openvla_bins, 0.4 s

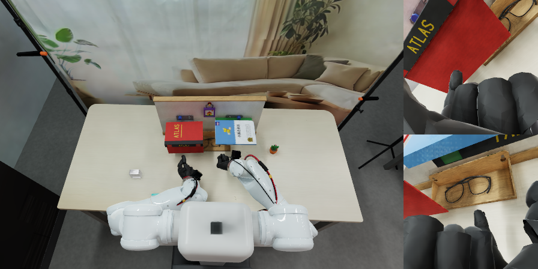R 133 96 1296, 29 -54 79, 83 -27 -49, 60, tips -24 -116 201, -20 -188 197, -20 -127 109, -5 -129 101, 11 -124 92. L -75 123 1264, -8 -96 27, -2 28 96, 62, tips -43 97 193, -39 169 192, -34 122 110, -15 126 104, -3 128 97. Camera 1277, -2 -52 -85

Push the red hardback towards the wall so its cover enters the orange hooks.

162 125 133 123 118 158 169 128 128 128 128 128 128 128 128 128 128 128 128 128 128 128 128 114 130 106 137 128 176 128 128 128 128 128 128 128 128 128 128 128 128 128 128 128
